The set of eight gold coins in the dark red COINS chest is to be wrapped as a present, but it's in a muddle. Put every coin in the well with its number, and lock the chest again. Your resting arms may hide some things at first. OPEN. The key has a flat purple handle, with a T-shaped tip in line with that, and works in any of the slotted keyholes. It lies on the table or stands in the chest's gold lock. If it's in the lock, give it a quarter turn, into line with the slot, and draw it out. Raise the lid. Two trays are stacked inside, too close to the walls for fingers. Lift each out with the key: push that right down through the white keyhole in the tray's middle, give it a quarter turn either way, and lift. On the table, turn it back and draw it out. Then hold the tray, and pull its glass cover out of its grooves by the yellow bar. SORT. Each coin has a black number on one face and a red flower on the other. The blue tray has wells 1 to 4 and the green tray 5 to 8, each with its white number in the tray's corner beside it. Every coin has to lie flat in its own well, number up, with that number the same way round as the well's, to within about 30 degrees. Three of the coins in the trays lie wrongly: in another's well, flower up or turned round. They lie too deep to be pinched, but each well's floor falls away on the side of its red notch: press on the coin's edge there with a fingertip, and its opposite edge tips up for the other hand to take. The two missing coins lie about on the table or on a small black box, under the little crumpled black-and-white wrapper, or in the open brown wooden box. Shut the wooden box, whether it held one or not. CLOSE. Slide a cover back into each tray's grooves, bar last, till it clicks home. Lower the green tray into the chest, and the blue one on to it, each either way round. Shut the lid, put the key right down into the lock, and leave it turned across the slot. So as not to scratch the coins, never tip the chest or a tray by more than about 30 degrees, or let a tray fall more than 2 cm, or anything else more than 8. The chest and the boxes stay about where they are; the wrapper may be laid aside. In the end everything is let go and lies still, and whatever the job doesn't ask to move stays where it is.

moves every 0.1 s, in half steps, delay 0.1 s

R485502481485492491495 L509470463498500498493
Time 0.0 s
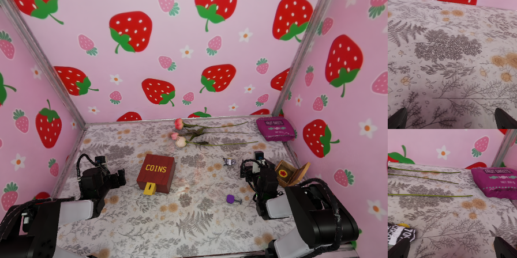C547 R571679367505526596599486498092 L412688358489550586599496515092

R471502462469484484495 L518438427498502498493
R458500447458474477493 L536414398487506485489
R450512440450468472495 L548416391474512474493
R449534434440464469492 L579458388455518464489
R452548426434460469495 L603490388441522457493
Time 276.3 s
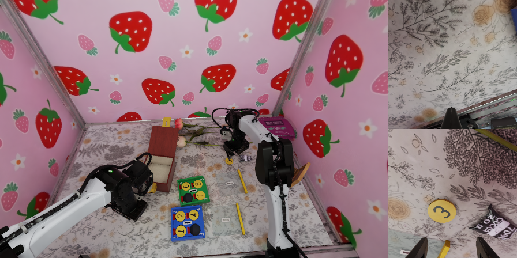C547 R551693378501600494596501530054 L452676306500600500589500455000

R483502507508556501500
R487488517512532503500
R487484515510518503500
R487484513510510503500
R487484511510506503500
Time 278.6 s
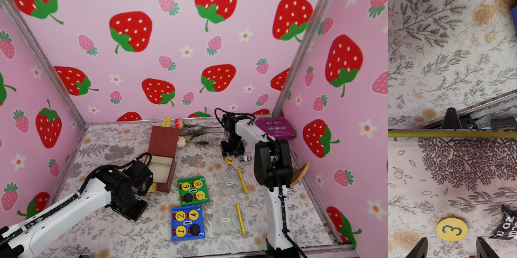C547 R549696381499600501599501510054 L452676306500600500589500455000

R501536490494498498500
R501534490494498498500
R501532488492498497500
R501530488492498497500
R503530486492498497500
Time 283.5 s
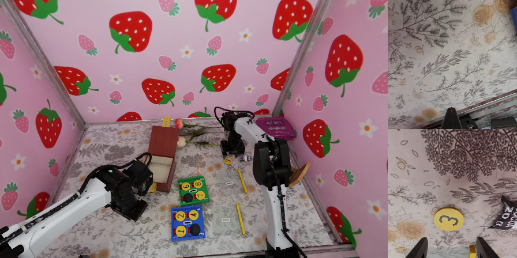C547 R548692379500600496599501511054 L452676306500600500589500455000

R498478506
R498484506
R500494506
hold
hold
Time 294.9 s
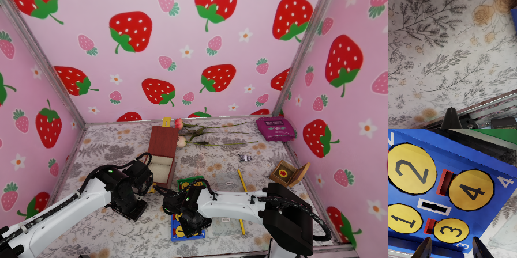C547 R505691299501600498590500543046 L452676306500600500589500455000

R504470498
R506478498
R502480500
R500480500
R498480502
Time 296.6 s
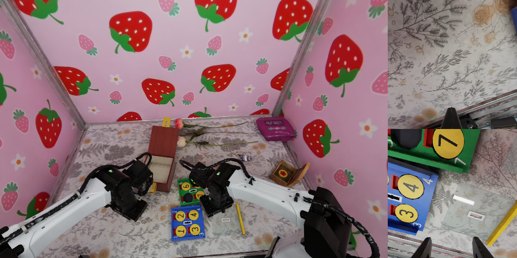C547 R532680316498600500590502543046 L452676306500600500589500455000

R635510569496464496500
R633510568496462498500
R633512566496462498500
R631512566496460498505
R629512570496460500505
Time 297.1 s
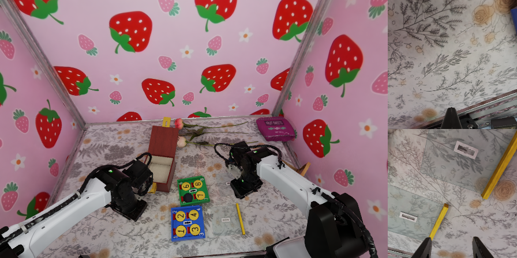C547 R558680330500600500587500550047 L452676306500600500589500455000

R626510580496460500500
R626508582498460502500
R626510582498460502500
R626510580498462502500
R626512578496464504500
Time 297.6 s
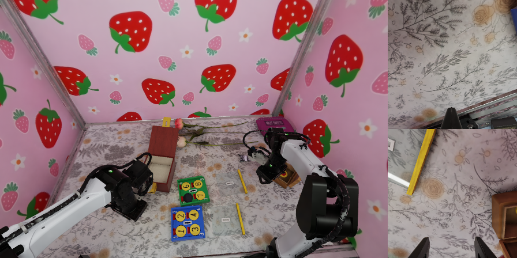C547 R586680347501600501580499561050 L452676306500600500589500455000

R627512576496466504500
R612538563494468504500
R595564549494468506500
R552562522492474505500
R523544512494480506500
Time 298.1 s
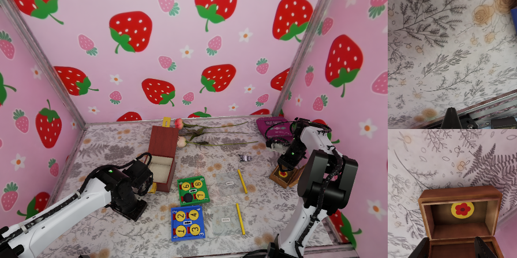C547 R609686360501600499570500571050 L452676306500600500589500455000

R506518506498488504500
R504510506500492504500
R502514502500494504500
R500516500498496504500
R498516500
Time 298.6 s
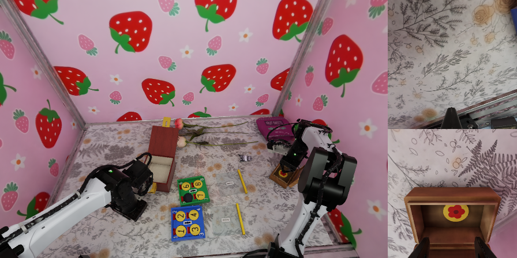C547 R610686361501600499567500574050 L452676306500600500589500455000

R498514500
R498508500
R498504500
R498500500
hold
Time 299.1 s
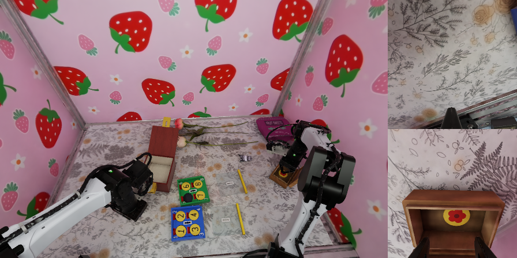C547 R609688361500600499566501575050 L452676306500600500589500455000

hold
hold
R508514503500502500507
R514526505500502500507
R514538505
R510542503
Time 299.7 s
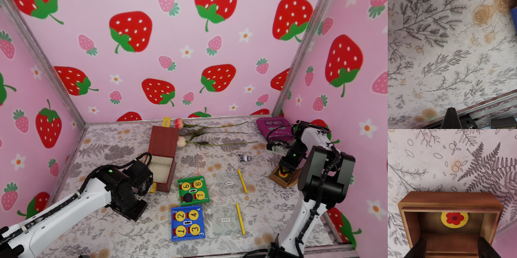C547 R611690362500600499567501574057 L452676306500600500589500455000

R502538498
R500532500
R502528500
R502520500
R500520498
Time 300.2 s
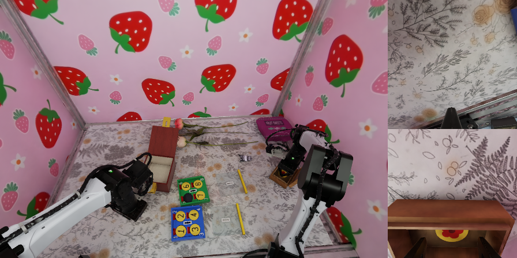C547 R611696362500600499567501574057 L452676306500600500589500455000

R500520498
R500524496
R498526496
R498520496
R500512496
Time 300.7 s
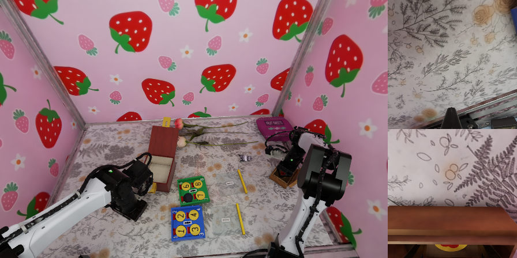C547 R611699362500600499567501574057 L452676306500600500589500455000

R500508496
R498506496
R498506494
R498506494
R498506494
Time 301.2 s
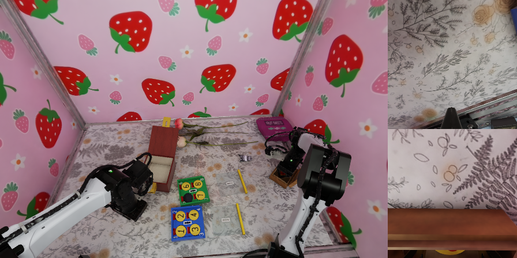C547 R611699362500600499567501574057 L452676306500600500589500455000

R500504496
hold
hold
R500500500500500500460
R500500500500500500460
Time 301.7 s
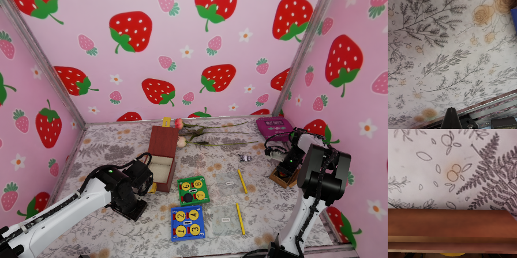C547 R611700362500600499567501574039 L452676306500600500589500455000

R500500500500500500461
R500500498500500500462
R500500498498500500462
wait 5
R500486500 L500484500
R500470500 L500468500
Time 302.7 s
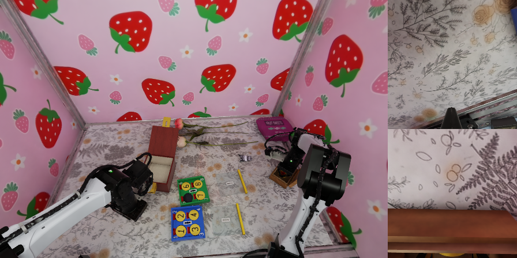C547 R611700362500600499567501574039 L452676306500600500589500455000

R500456500 L500452502501498490514
R502444502 L500444500501494482506
R502438504 L502444496500490470506
R502434502 L506442494501488460500
R486398497 L520444498500488452507
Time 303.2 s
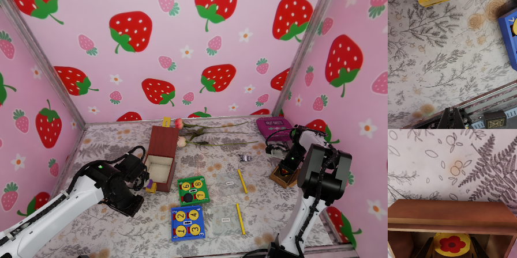C547 R611694361498600495567505574039 L452667307514599502592488462008

R469364490506500496490 L532448502500488446505
R426360472508500497490 L548456506500490444508
R387372457508502497490 L557462510500490442505
R354398443502490520490 L565470517501490440508
R347422434496482546490 L567480519499486438505
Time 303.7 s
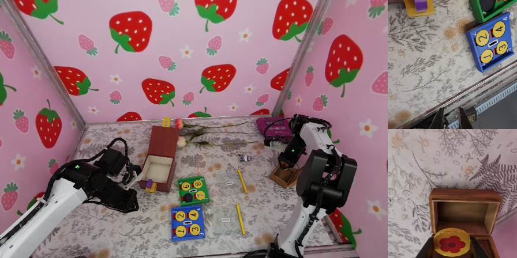C547 R595674357496600498562504578039 L458661308542590503587460471020

R349438432497476564490 L569486519497486438508
R341444428500472574490 L570484523499486436505
R329448427508466579490 L570478527501486434508
R317448432514464583490 L570476529501486434505
R316450436520466586490 L570472531501488434507
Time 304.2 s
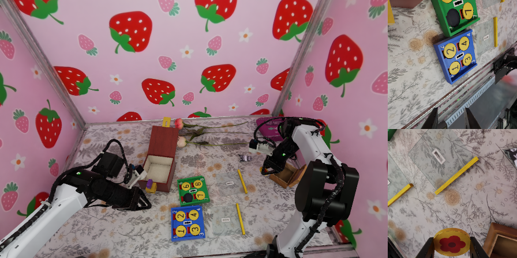C547 R571669345460592492544526586039 L467663309566575504574435482031

R318450440523468588490 L570468531501488432505
R322450444529472590490 L568464533501490432508
R323446452535474591490 L566460533501490432505
R325444456541480593490 L566454533501494430508
R327440461543484594490 L566452531501496430505
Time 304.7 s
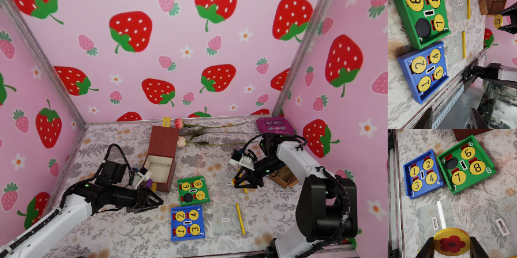C547 R536667328421561487509532594039 L478665313588547509547412497043

R328434463543488596490 L566448529503498430508
R332428469543492598490 L566446529503500430505
R332420473544494602490 L564442531505500430508
R320412468548494608490 L564436529507500428505
R346412464543492594490 L549436520511502441500
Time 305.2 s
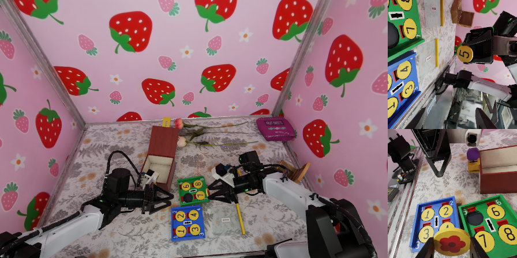C547 R516668324407536492500521598039 L487666317597523511522403507054

R367410454538490585490 L535436509514504451500
R392406448534490577490 L522436502519504461500
R416402447531492569490 L510436497522504472500
R435400453529494560490 L504440494524504480500
R455402462526496550490 L503458492519504487500
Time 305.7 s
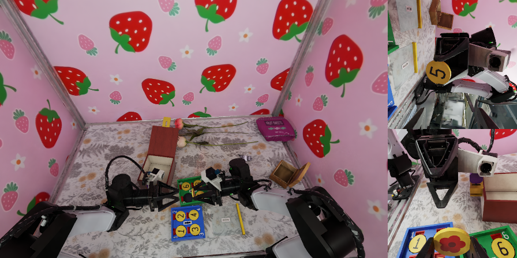C547 R502668320402516491493514599039 L491661320599505512505400507054

R472408474525498542490 L503472490515504491500
R485418491522500532490 L501476490513504493500
R492434501520502524490 L501480492512504495500
R494452500515502517490 L500484494510502495500
R496462498513500513490 L500488496508502497500
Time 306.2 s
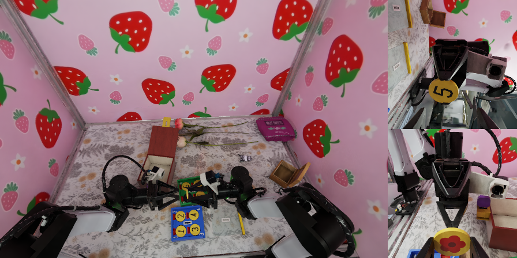C547 R500662318401505491491507599039 L491659319599502511502400503054

R496466496511500511490 L500492498
R496472496511500509490
R498476496510500507490
R500480498508500507490
R500486500506500504490
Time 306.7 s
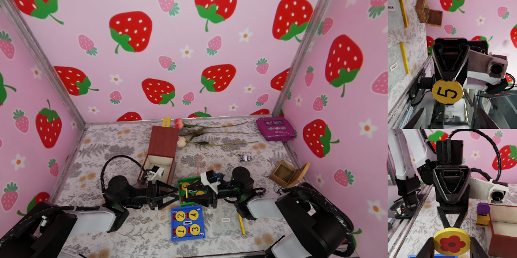C547 R499658318400502491491504599039 L491658318599501510501400501054

R500494500
hold
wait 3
L506500502
R500502500496500498490 L512500503504498500500
L518500503
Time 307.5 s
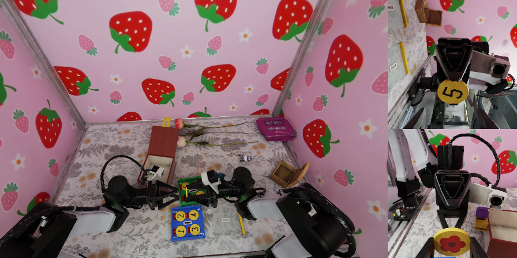C547 R500657318400501491491502600039 L492658317600501509501400500054

R500502500494500498490 L519500508506498500500
R500504500492500499490 L519498513506496500500
R500504500492500499490 L515500515506496500500
L509504515
L505508514
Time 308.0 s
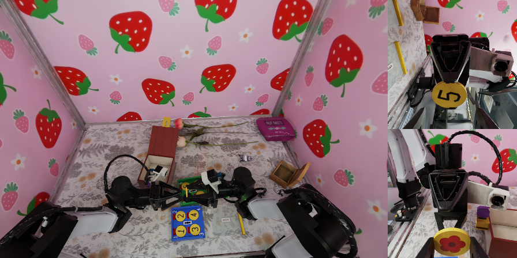C547 R500657318400501491491505599039 L495657317600500508501400496054

L503506514
L503506514
L503506512
L503504510
L502502506
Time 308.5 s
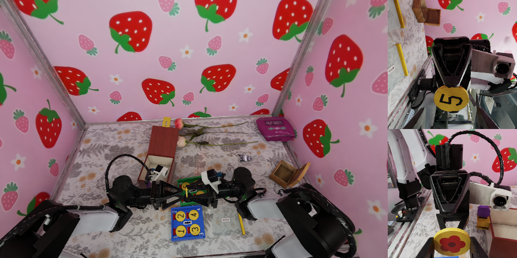C547 R500658318400501491491506599039 L495658318600501509501400497054

hold
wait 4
L506500498
L512500499
L516498501
L516498503
